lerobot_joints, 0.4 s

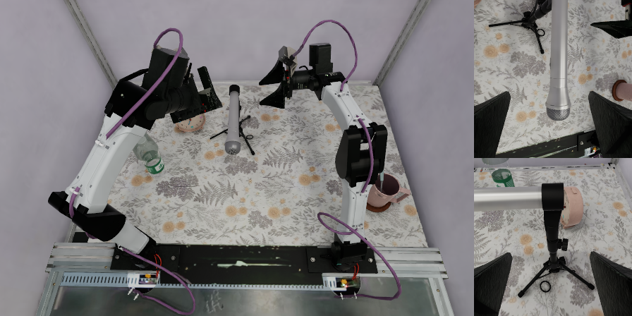R joints 9 123 112 -23 -79 -33, 469 -63 255, 0 99 -11, 100 0 -1, 81. L joints -32 88 115 -67 -6 -41, 313 101 362, 70 -31 -64, 0 -90 44, 82. Camera -183 -4 945, 51 3 -86, 2 -100 -2
{"right_j1.pos": 9.3, "right_j2.pos": 123.1, "right_j3.pos": 112.1, "right_j4.pos": -23.2, "right_j5.pos": -78.9, "right_j6.pos": -32.7, "right_grip.pos": 96, "left_j1.pos": -32.0, "left_j2.pos": 88.1, "left_j3.pos": 114.8, "left_j4.pos": -66.7, "left_j5.pos": -5.9, "left_j6.pos": -40.5, "left_grip.pos": 97}

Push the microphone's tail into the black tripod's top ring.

{"right_j1.pos": 8.7, "right_j2.pos": 120.5, "right_j3.pos": 110.8, "right_j4.pos": -23.3, "right_j5.pos": -77.3, "right_j6.pos": -32.5, "right_grip.pos": 97, "left_j1.pos": -30.9, "left_j2.pos": 87.7, "left_j3.pos": 117.4, "left_j4.pos": -73.4, "left_j5.pos": -2.5, "left_j6.pos": -38.6, "left_grip.pos": 96}
